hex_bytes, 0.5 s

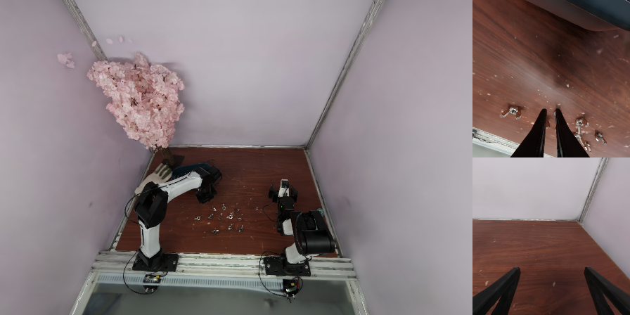R 245 820 456, 16 22 96, 99 -7 -15, 93. L -175 877 404, -5 100 -3, 84 6 54, 15. Camera 930, -1 77 63, 100 1 0

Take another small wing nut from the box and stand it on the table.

800800800800800800019A346E46DB8BC8E1C4FD5E
